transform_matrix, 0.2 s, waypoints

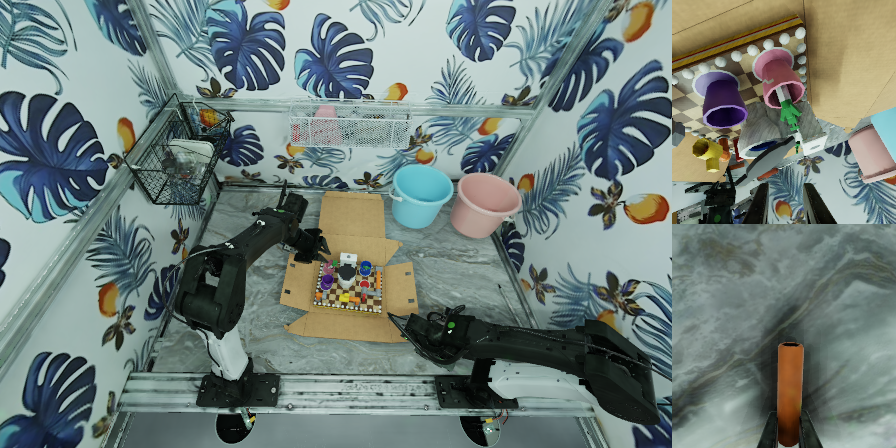R 105 -214 15, 22 -14 -97, -51 -86 1, 14. L 338 95 139, 8 -62 -78, 92 -27 30, 23. Camera -135 84 854, 64 -2 -76, 0 -100 3
right matrix: 0.832 -0.511 0.217 0.105 -0.491 -0.860 -0.142 -0.214 0.259 0.011 -0.966 0.015; gripper: 0.014
left matrix: 0.393 0.917 0.076 0.338 0.740 -0.266 -0.617 0.095 -0.546 0.299 -0.783 0.139; gripper: 0.023

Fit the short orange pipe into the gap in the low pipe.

right matrix: 0.829 -0.518 0.208 0.107 -0.498 -0.855 -0.146 -0.211 0.254 0.018 -0.967 0.049; gripper: 0.007
left matrix: 0.633 0.746 0.205 0.338 0.578 -0.280 -0.766 0.083 -0.514 0.604 -0.609 0.162; gripper: 0.024
